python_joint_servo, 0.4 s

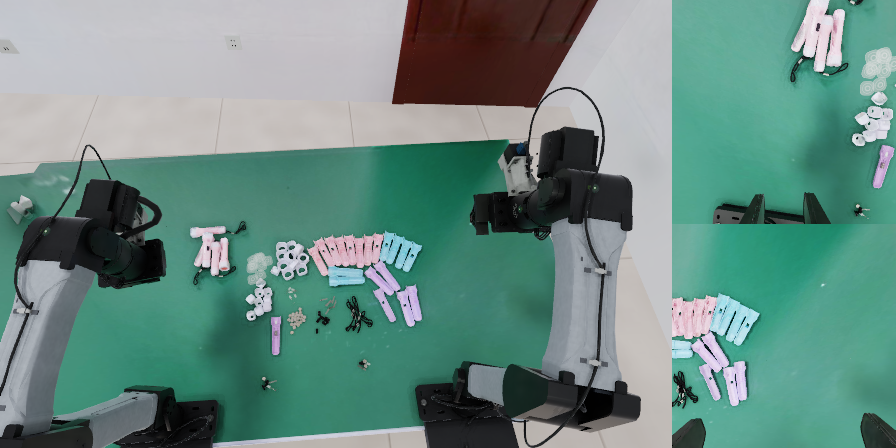R joints -14 77 98 -85 -7 -11, 270 -354 315, 45 1 -89, -1 -100 -2, 92. L joints -7 72 83 -86 -5 -16, 233 295 250, 26 5 -96, 16 -99 -1, 23. Camera -85 -31 900, 52 -3 -85, -7 -100 0
right.servo_j([-0.241, 1.338, 1.711, -1.486, -0.125, -0.199])
right.gripper.move(0.092)
left.servo_j([-0.125, 1.263, 1.445, -1.493, -0.088, -0.273])
left.gripper.move(0.023)

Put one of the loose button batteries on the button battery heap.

left.servo_j([-0.393, 1.202, 1.248, -1.446, -0.152, -0.681])
left.gripper.move(0.024)
